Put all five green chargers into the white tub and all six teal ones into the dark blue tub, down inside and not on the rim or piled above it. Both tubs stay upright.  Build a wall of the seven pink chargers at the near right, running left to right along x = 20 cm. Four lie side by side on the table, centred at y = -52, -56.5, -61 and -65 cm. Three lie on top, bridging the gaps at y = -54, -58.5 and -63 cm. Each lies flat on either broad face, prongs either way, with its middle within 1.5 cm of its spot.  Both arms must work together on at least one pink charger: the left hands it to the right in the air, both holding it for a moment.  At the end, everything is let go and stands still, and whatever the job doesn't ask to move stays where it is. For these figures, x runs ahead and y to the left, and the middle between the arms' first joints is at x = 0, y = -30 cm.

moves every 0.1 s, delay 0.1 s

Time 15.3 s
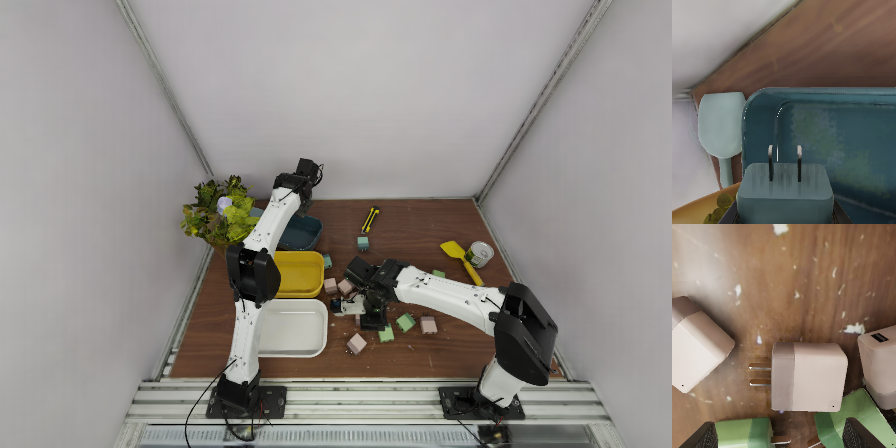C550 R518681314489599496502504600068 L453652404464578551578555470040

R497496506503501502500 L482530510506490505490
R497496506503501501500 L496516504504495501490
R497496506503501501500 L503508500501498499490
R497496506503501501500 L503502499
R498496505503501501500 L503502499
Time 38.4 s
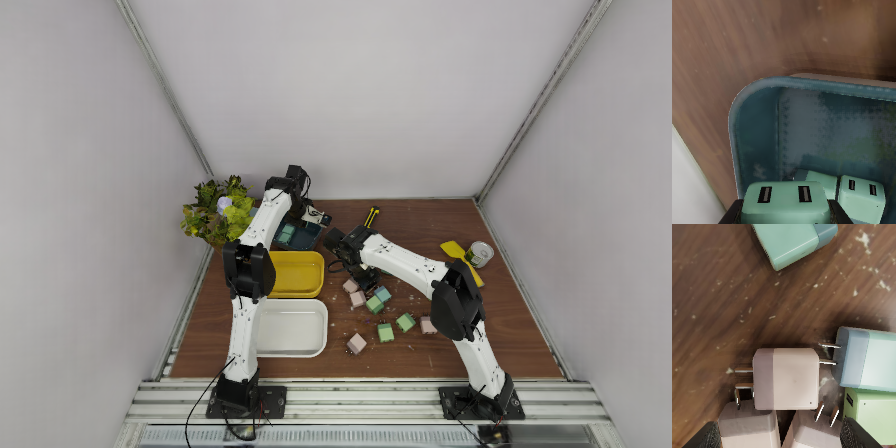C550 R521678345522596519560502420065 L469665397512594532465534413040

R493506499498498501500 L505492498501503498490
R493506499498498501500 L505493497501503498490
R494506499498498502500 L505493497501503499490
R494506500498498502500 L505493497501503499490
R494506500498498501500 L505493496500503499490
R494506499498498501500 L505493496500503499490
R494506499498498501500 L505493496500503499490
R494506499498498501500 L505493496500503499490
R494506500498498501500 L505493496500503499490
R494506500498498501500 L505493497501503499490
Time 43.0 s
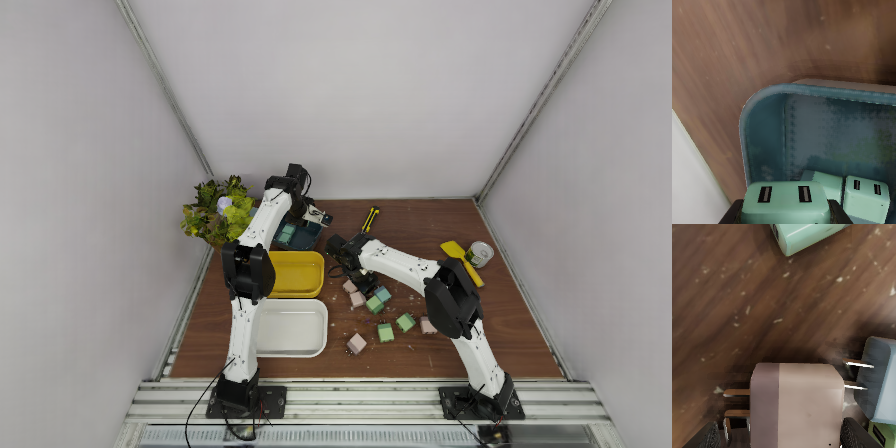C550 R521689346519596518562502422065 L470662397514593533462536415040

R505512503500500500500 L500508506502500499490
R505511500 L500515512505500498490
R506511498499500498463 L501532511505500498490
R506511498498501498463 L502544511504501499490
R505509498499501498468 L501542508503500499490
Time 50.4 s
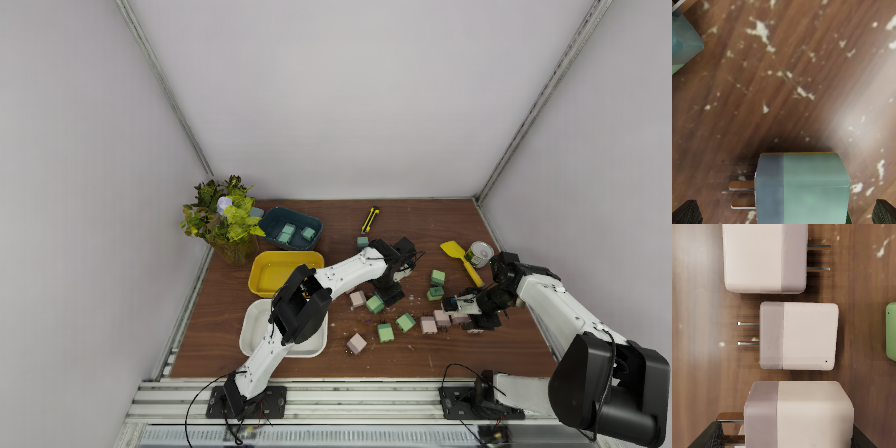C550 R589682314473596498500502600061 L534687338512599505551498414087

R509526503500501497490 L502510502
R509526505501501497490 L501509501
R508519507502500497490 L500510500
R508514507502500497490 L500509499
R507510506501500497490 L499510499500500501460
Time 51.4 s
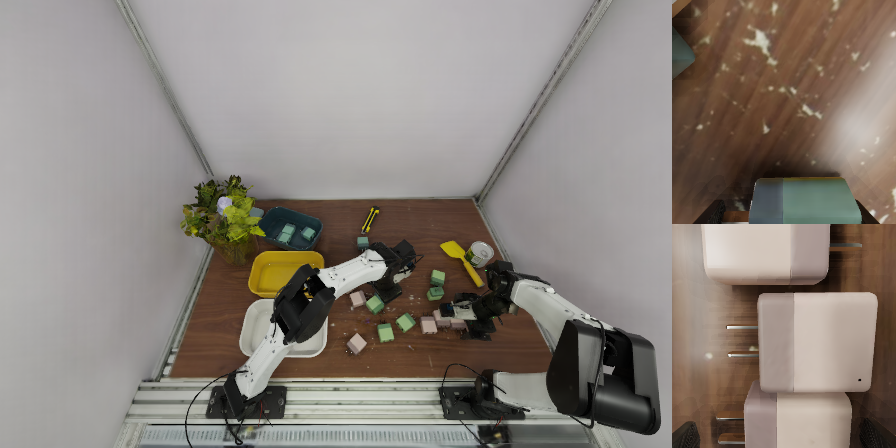C550 R590691313473596498502503600086 L535690339513599506551498414060

R505492499499500497500 L480460501499499504490
R504479495497500498500 L472441512502497502490
R498460498497503497500 L456441526504493501490
R493445505498506495500 L442442535506491501490
R476450514498511493500 L433451539506489501490
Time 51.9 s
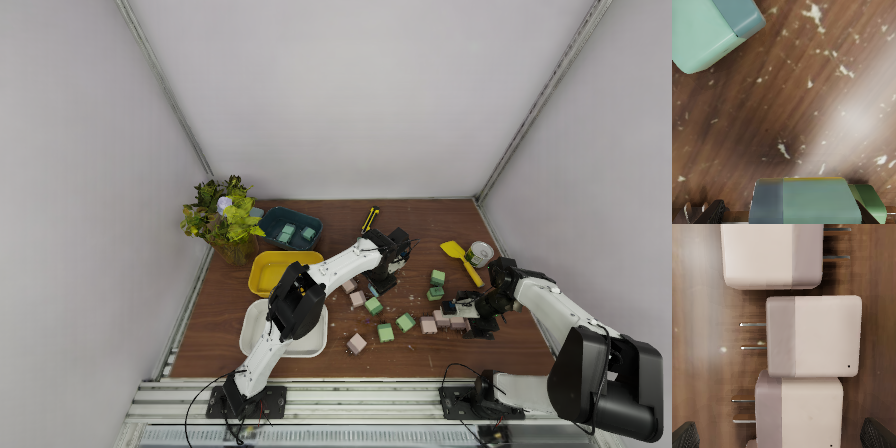C550 R589684313473596498504503600087 L527679344509599505556499417060

R461461519497516492500 L431461539506489502490
R449479527497522492500 L433466538506489502490
R446488536500528492500 L435468537506488502490
R440495543503534492500 L435474536505488504490
R435496547506538493500 L436475538504488504490
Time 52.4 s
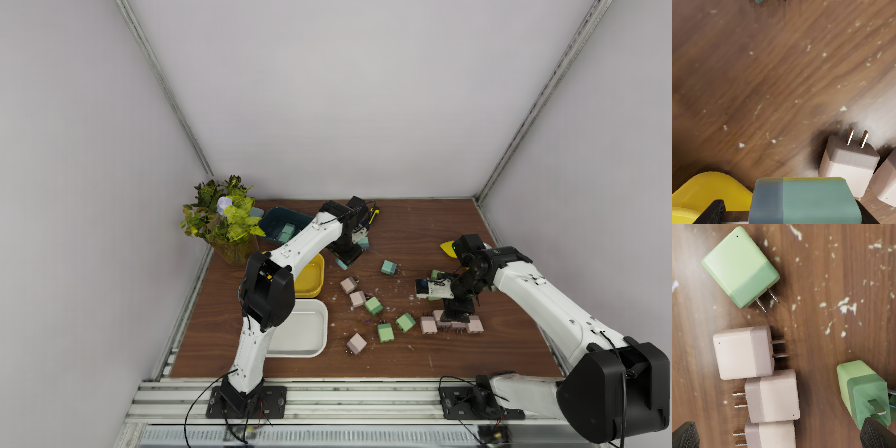C550 R569671320480598499516505599087 L499668362504599512573505432060

R430495550510540496500 L436474539504488504490
R427494551512542499500 L435478538503488505490
R426494552513542502500 L435489537501489505490
R424493552513541505500 L435495536500490506490
R423495551513538509500 L444505536502492504490
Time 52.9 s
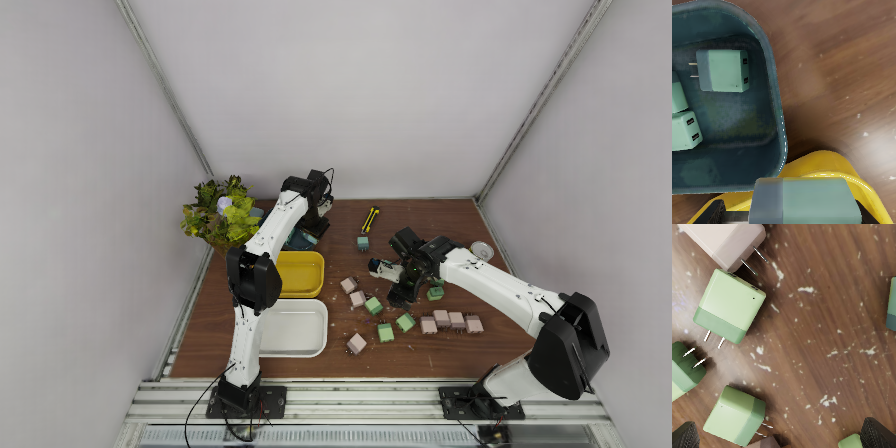C550 R539671331486599508551500586087 L473659381499598519586511450060

R422498550513536511500 L453512536504494503490
R430505546512530511500 L471516519502497503490
R438511544511524511500 L487514511
R462520533509517506500 L500507503502502501490
R480525525507511503500 L508502499501503499490
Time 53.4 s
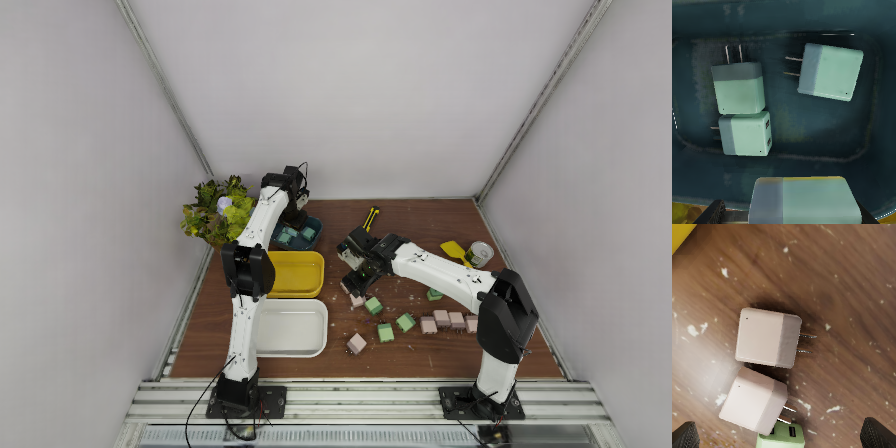C550 R513675342483597519576501565087 L455666390493598518590514460060

R491515514503506501500 L508490502503503499490
R496506505500502501500 L508488502504503499490
R497502504 L507488502504503499490
R497501506 L507491501503502499490
R496500508503501500500 L506491501503502499490
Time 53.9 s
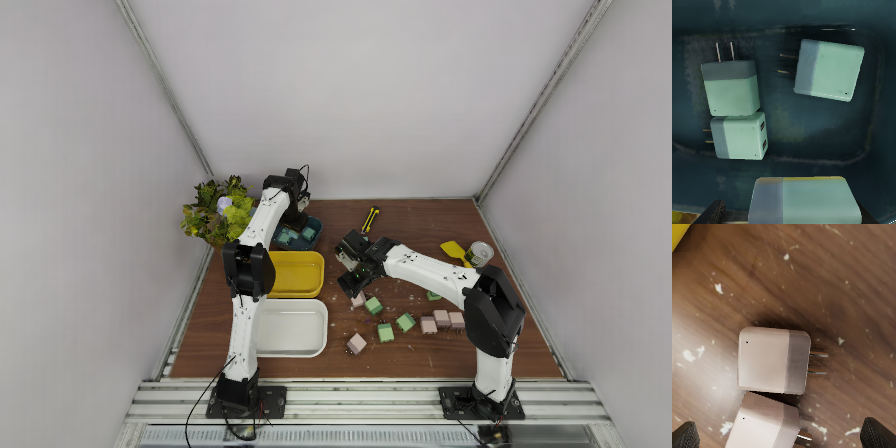C550 R512680342483597518579503561087 L456667390493598518590514459060

R495500510504501501500 L506491501503502499490
R495500510504501501500 L506491501503503499490
R495500511504501501500 L506491501503503499490
R495500511504501501500 L506491501503502499490
R495499511504501501500 L506491501503502499490
R495500511504500501500 L506491501503502499490
R495499511505500501500 L506491501503503499490
R494499511505500501500 L506491501503503499490
R494499511505500501500 L506491501503502499490
R495499512505501501500 L506491501503502499490
R491511519506504501500 L506491501503502499490
R488522527508507501500 L506491501503503499490
R486529530508508501500 L506491501503503499490
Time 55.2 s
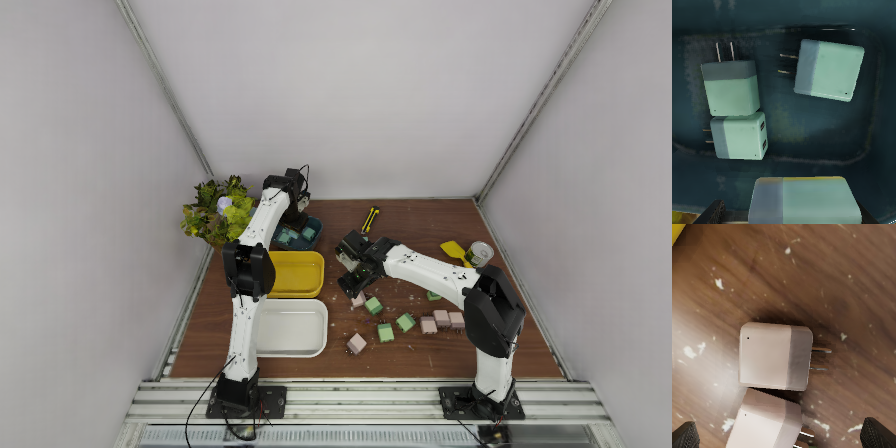C550 R512681342483597517580503560087 L456667390493598518590514459060

R486532531507507501500 L506491500502502499490
R488524528507505501500 L505492500502502499490
R488515527508504501500 L504491500502502499490
R489508524508502501500 L510504507504502499490
R490504522508502502500 L515517514505502499490
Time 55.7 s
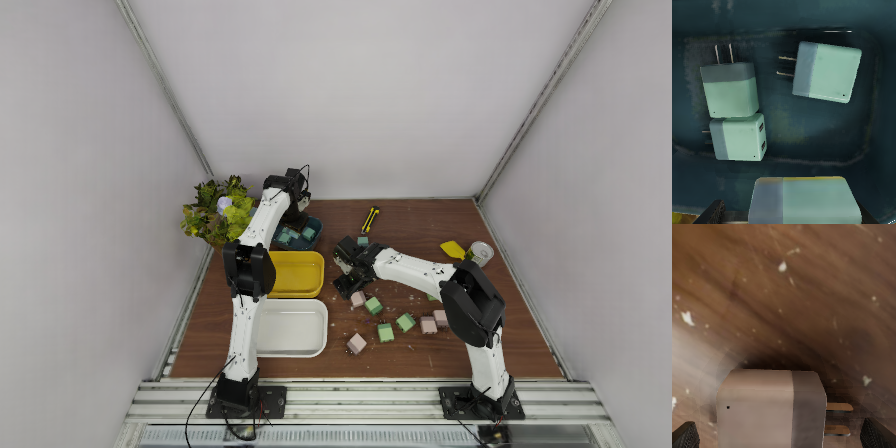C550 R509691345485598516583503556087 L456667390493598518590514459060

R492502521508502502500 L515527513506502499490
R492503520508502501500 L512531511506502499490
R493503519507501501460 L506530505504501499490
R494504518507501500460 L503516505506500499490
R495503517507501500460 L503498509508500498514
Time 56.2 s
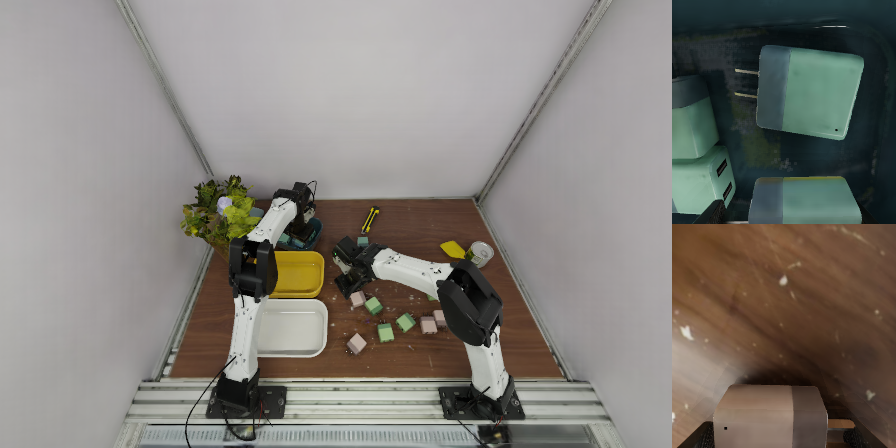C550 R508692346484597518583503556065 L459682390493599516589513457060

R495503517507501500468 L503488508508500498514
R495503517507501500468 L503483507507500499513
R495503517507501500468 L502484503505500499500
R495503517507501500490 L502486502504500499500
R495503515506501500490 L502486501503500499500
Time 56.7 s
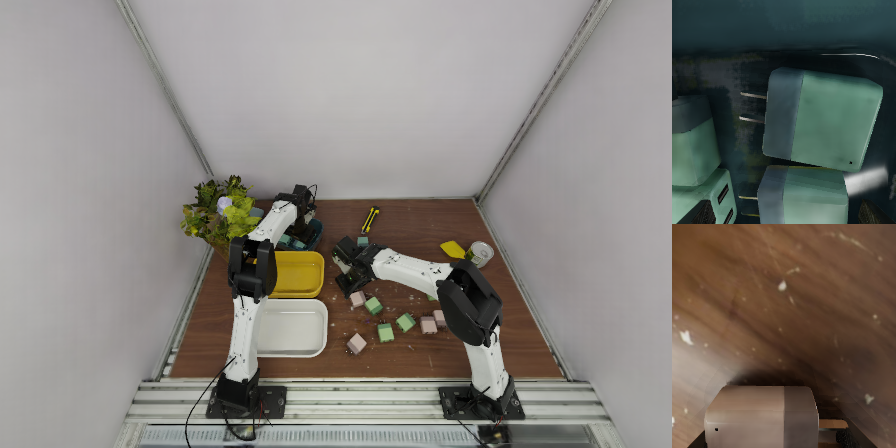C550 R508692347484597519583503555061 L460684392494598519589514457073

R501489507503501498490 L502486501503500499500
R508474499500500497490 L501486501504500499500
R522462484496492495490 L500475495501500500500
R535453472494484496490 L499465488498500500500
R552451463494475497490 L501452488498499501500
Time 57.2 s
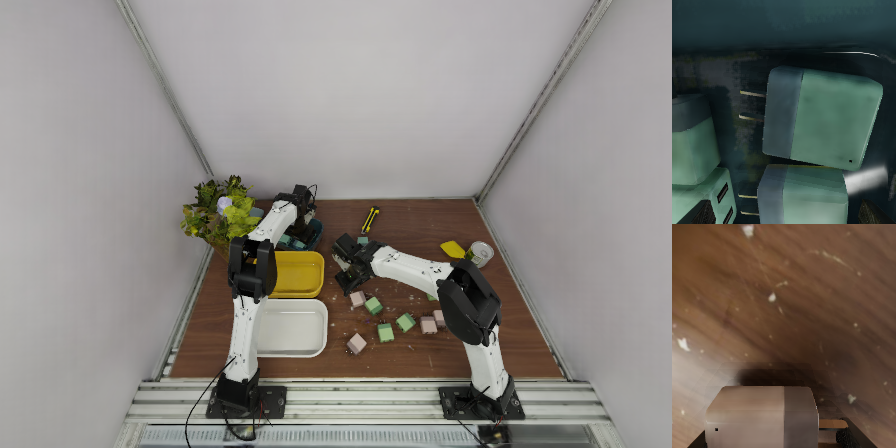C550 R510689347487597520582499557061 L459683391494598518589514457073

R563455457494468498490 L503445490498499501500
R570469451493461499490 L525448483501498500515
R570482448492456500490 L545460473502498500515
R569489445493453503490 L566486464502498498508
R567489444494451507490 L577490466507498496500
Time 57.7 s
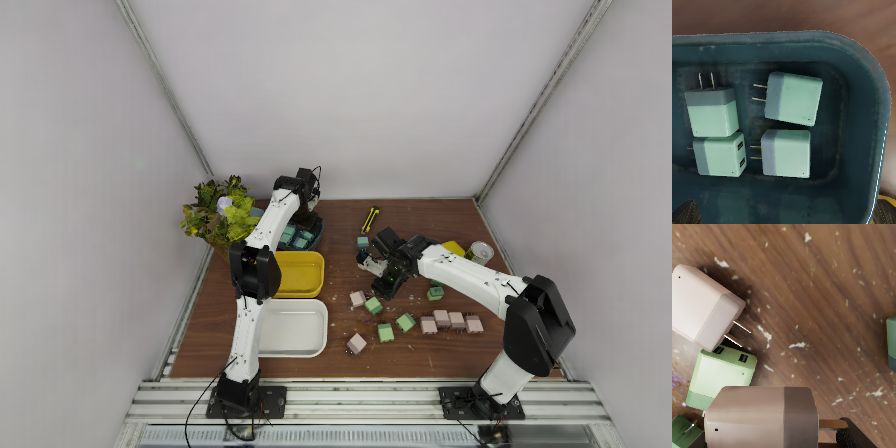C550 R536677335486599508558501582061 L468665389494597522590515458088

R564488445497453510490 L575489470512497493500
R561488445499455513490 L572488477515495491500
R553494449500461513490 L571490479514494489500
R545500453501467513490 L572493479513493488500
R526508467501475510490 L572499477511494488500
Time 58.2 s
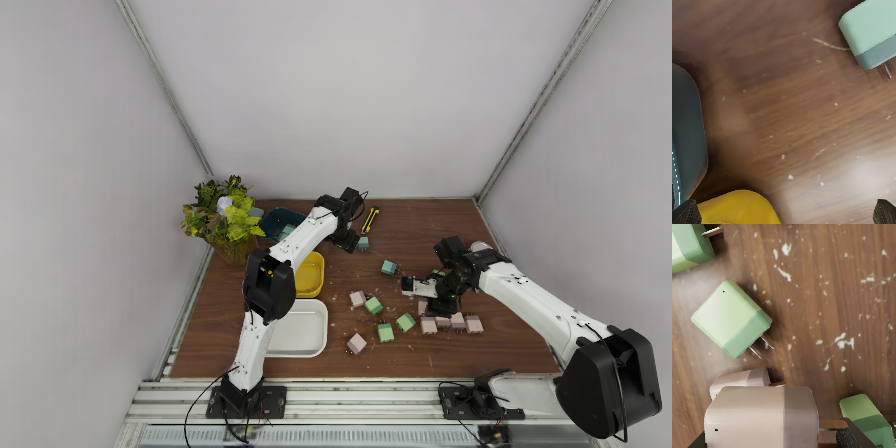C550 R565674320477597500519505598061 L500668373501596528589512456088

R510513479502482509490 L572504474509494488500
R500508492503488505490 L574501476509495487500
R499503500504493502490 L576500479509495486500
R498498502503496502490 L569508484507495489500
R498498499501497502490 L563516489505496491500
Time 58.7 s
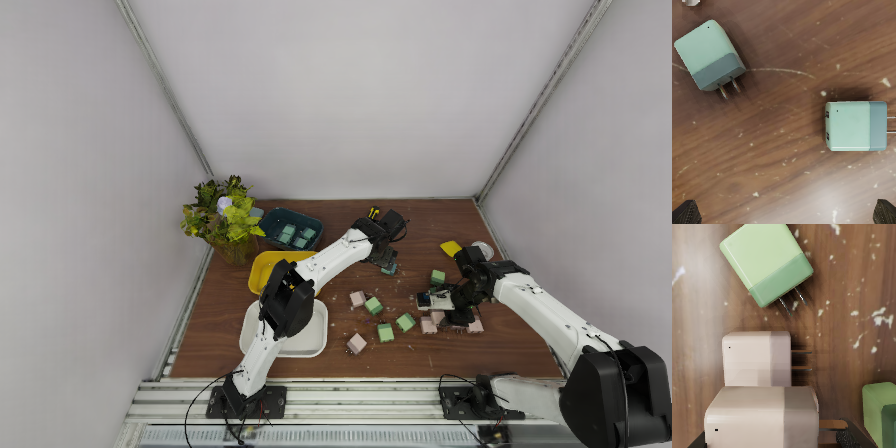C550 R572679315474597498503503600061 L527669361512593535590504457088

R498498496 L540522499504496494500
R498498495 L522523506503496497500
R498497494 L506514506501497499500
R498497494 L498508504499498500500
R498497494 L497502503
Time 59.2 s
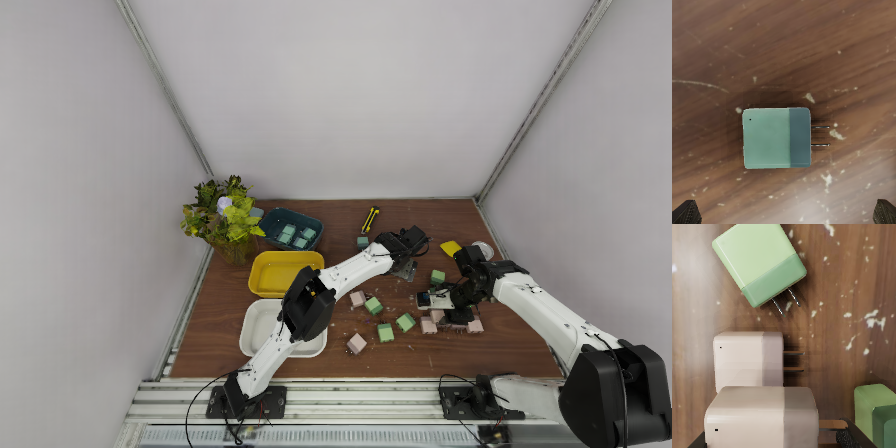C550 R572679317475597500501500600061 L543677356518592536591499458088

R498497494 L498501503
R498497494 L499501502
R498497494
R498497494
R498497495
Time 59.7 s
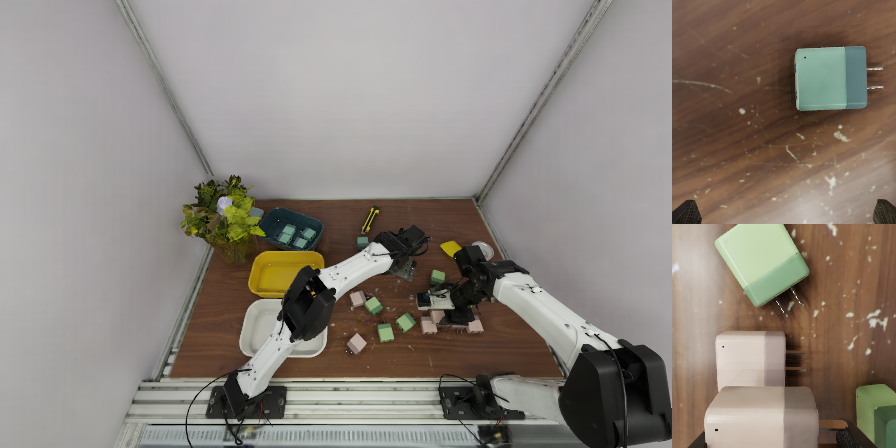C550 R572679316475597499500501600061 L543677357517592536591499458088

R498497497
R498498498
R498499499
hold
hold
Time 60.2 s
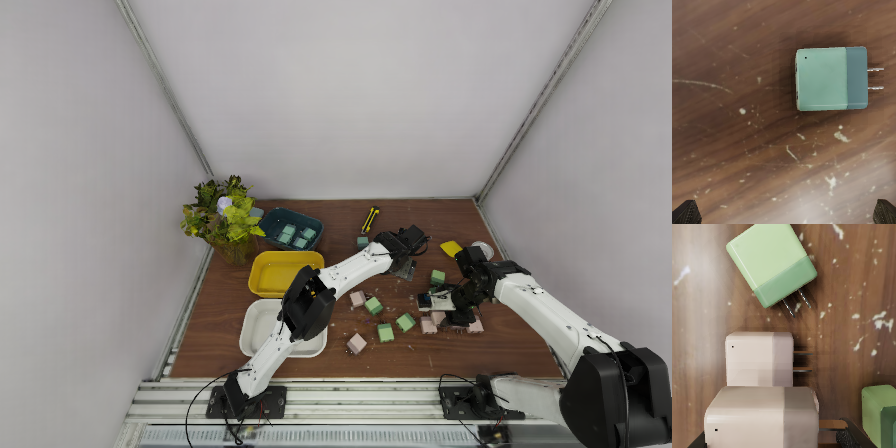C550 R572678315473596498500502600061 L543678357518592536591499458088

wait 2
R502510501501500500490
R505521502
R505524502
R503520503
R501513504
R501509503501499499490
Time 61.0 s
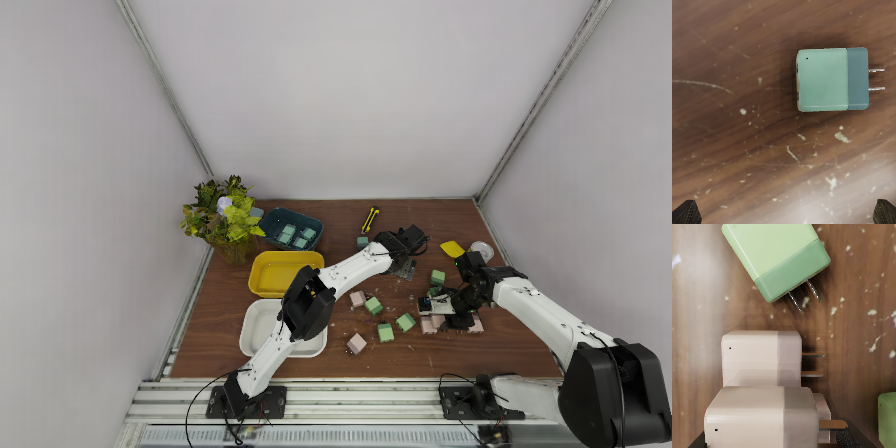C550 R573683314473596498501502600061 L543678357518592536591499459088

R501507501500500499527
R501506501499500499527
R501506500499500499523
R501506500
R502493496497500498500
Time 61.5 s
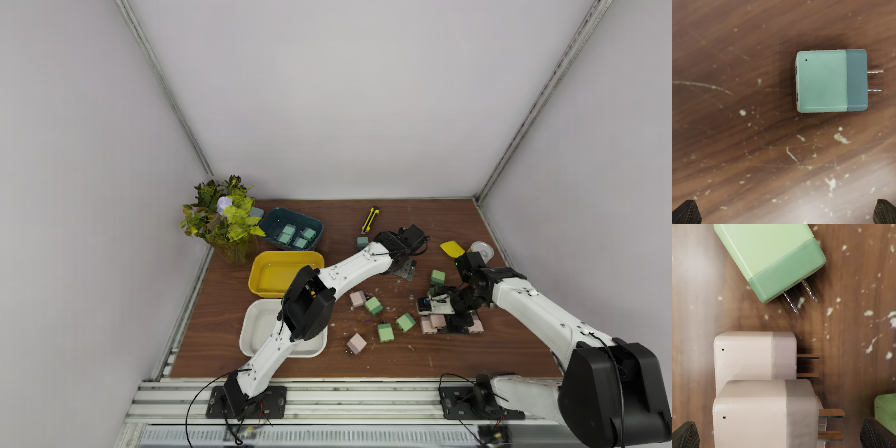C550 R573684315473596499500501600086 L543677357518592536591499459088

R503480491496500498500
R521468500493511494500
R540461510492521491500
R563464523490544484500
R575472527487561480500
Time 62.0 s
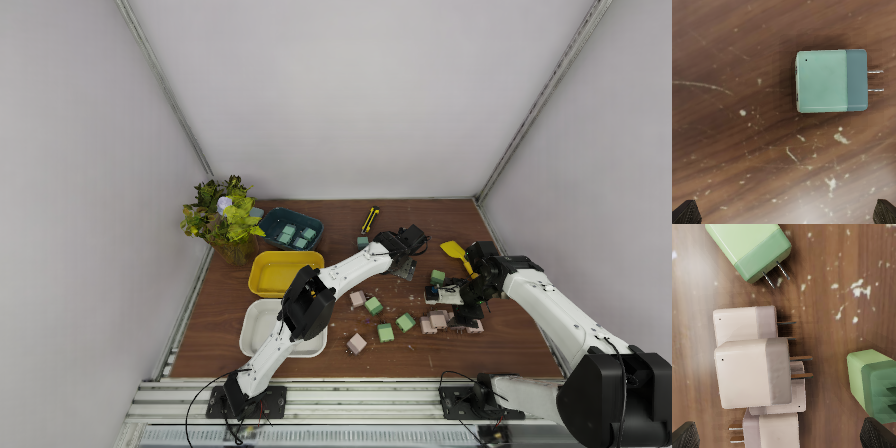C550 R579673319476597501514502599086 L543677357518592536591499459088

R574480526486568479500 L510502505506499498500
R571483524488570479500 L520503511512498496500
R556488518491554483500 L529501513518497493500
R544492514493539488500 L533497513521497491500
R524497506495522493500 L532497508519497492500
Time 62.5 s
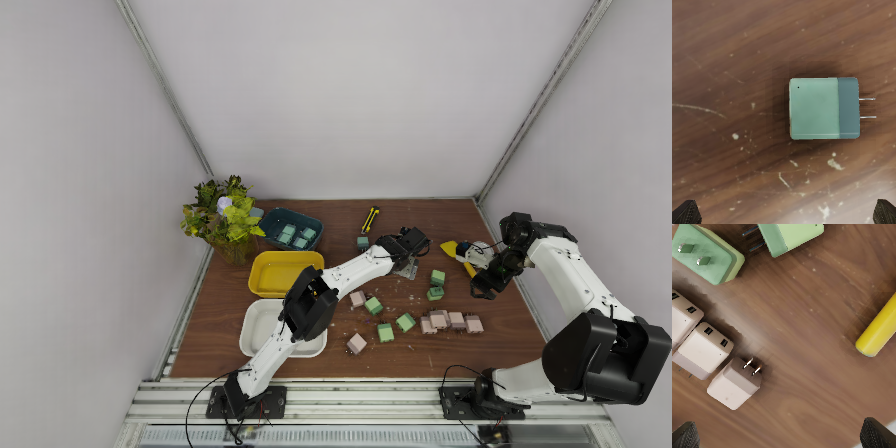C550 R604663331496600502577502563086 L547679360521587544592499460088

R510501501497511497500 L530496508516498493500
R504502498498505498500 L519491508511498495500
R503502499498503498500 L508490507506499497500
R504502500499502498500 L502489505504499499500
R504502500499502498500 L502488504504499499500
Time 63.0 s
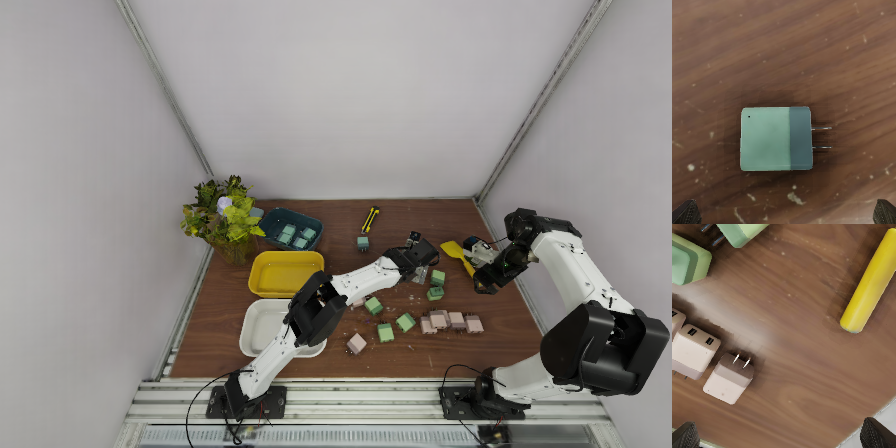C550 R607663332498600500585502553086 L555680360525580554591498460088

R504502501499502497500 L502488503503499499500
R504502501499502497500 L502488504503499499500
R504502501499502497500 L502488504503499499500
R504502501499502498500 L502488504503499499500
R504502501 L502489503503499499500
R504502501 L502489503503499499500
